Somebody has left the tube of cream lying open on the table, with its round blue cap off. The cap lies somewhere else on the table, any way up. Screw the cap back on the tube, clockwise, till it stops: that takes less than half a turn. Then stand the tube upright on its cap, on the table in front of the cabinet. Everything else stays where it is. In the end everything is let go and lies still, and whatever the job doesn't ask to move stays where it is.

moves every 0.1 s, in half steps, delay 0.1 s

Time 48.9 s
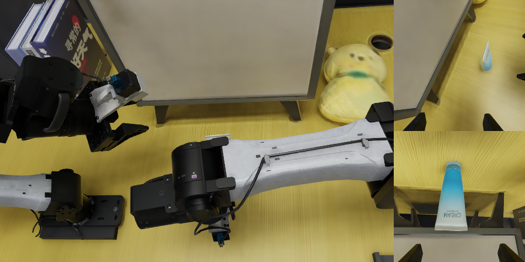C558 R484642316495572569400502491075 L457621333558569543527533410055

R518498501501500490500
R518498503501500490500
R518498503501500490500
R518498503501500490500
R520500501501500488500
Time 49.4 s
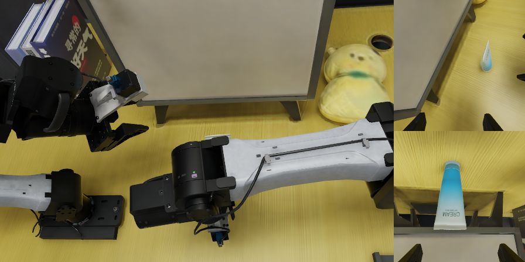C558 R483642316494572569400501491075 L457621333558569543527533410055

R520502501501500488500
R520500503501500488500
R520500503501500488500
R520502501501500488500
R520500501501500488500
R520500501501500488500
R520500503501500488500
R520500501501500488500
R520500501501500488500
R520502501501500488500
R520500501501500488500
R520500501501500488500
R520500501501500488500
R520500501501500488500
R520500501501500490500
R520500501501500490500
R518500501501500490500
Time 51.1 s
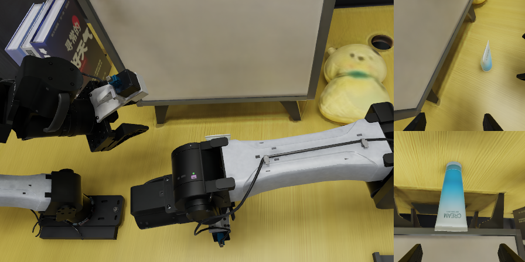C558 R484643316495572569400502490075 L457621333558569543527533410055

done
